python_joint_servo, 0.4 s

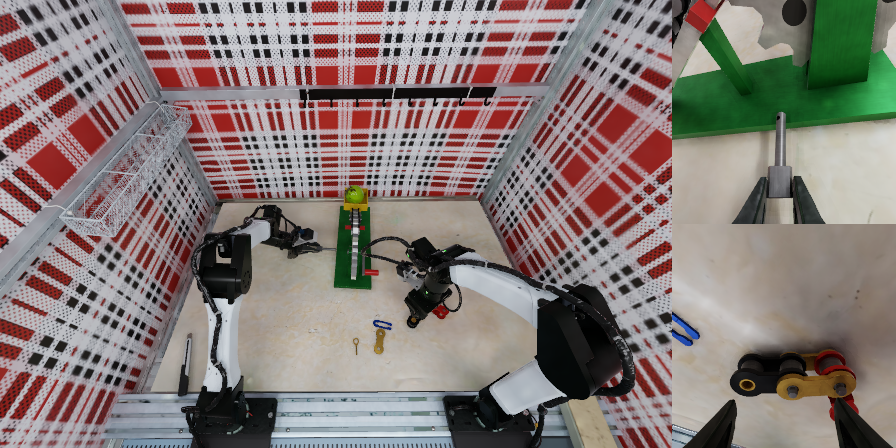R joints 25 94 60 -57 1 -11, 248 -193 69, -1 -1 -100, 58 -81 0, 69. L joints -3 138 100 -37 60 90, 474 128 47, 6 -87 -48, -97 7 -25, 18. Camera -50 52 806, 64 0 -77, -1 -100 -1
right.servo_j([0.434, 1.644, 1.050, -0.991, 0.012, -0.188])
right.gripper.move(0.069)
left.servo_j([-0.061, 2.409, 1.738, -0.645, 1.053, 1.576])
left.gripper.move(0.018)

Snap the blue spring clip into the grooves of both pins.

right.servo_j([0.611, 1.650, 1.051, -0.990, 0.003, 0.349])
right.gripper.move(0.070)
left.gripper.move(0.003)
